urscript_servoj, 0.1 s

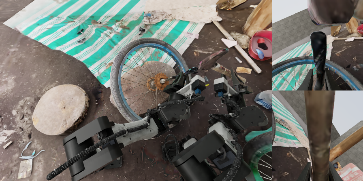R joints -62 64 15 71 -56 -36, 247 -373 279, 97 -8 21, -22 -56 80, 28. L joints -70 100 52 56 -42 29, 266 -205 269, 88 -47 10, -39 -83 -40, 21. Camera 7 2 711, 45 -2 -90, -12 -99 -4
servoj([-1.0814, 1.1173, 0.2640, 1.2347, -0.9701, -0.6325]) # right
rq_move(178) # right
servoj([-1.2154, 1.7495, 0.8994, 0.9810, -0.7281, 0.5041]) # left
rq_move(199) # left

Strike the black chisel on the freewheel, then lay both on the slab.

servoj([-1.0724, 1.0959, 0.2460, 1.2319, -0.9696, -0.6328]) # right
rq_move(255) # right
servoj([-1.2179, 1.7465, 0.8595, 0.9741, -0.7217, 0.5088]) # left
rq_move(255) # left
